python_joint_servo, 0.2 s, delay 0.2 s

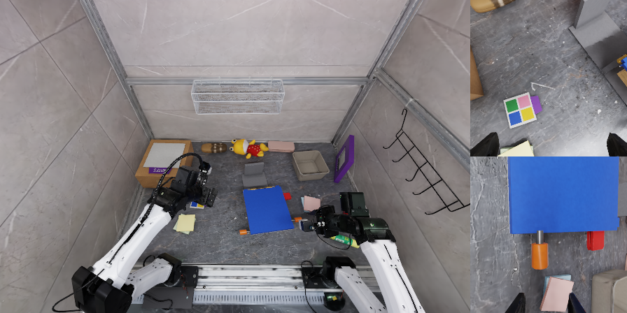R joints 0 42 42 -62 -26 -97, 174 -233 170, 43 44 -79, 85 10 52, 36. L joints -24 62 56 -45 0 1, 275 183 212, 58 -26 -77, -41 -91 0, 93. Camera -122 54 892, 65 1 -76, 1 -100 0
right.servo_j([-0.008, 0.727, 0.733, -1.077, -0.446, -1.695])
right.gripper.move(0.036)
left.servo_j([-0.411, 1.078, 0.976, -0.779, 0.001, 0.011])
left.gripper.move(0.093)

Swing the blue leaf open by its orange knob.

right.servo_j([-0.006, 0.727, 0.744, -1.112, -0.475, -1.710])
